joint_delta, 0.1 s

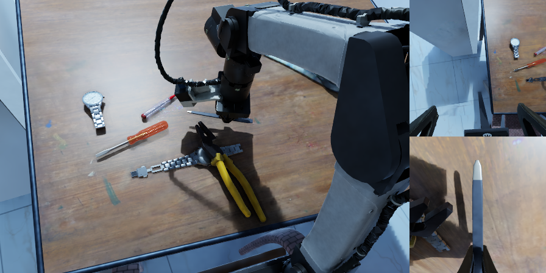R joints 7 114 80 -61 3 -63, 343 -195 34, -7 -6 -100, 94 -33 -5, 11. L joints 12 77 99 -85 6 11, 273 268 310, 47 -1 -88, -1 -100 0, 93. Camera 65 21 568, 40 -25 -88, -26 -95 15

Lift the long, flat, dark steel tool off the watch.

R500517483545520518489
